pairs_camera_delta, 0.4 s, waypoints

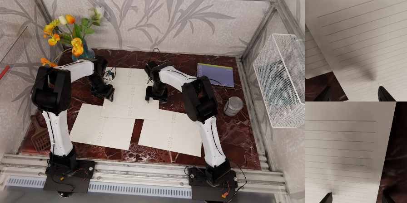R 11 0 993, -14 53 84, 99 11 10, 64. L -244 -17 988, 12 57 81, 94 20 -28, 62. Camera 860, 2 -53 -85

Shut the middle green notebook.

R: position x=+2 y=+6 z=+6 rotation rx=-0.1 ry=+0.5 rz=+0.1 grip=+1 | L: position x=+0 y=+14 z=+8 rotation rx=-1.9 ry=+0.2 rz=+0.3 grip=+1
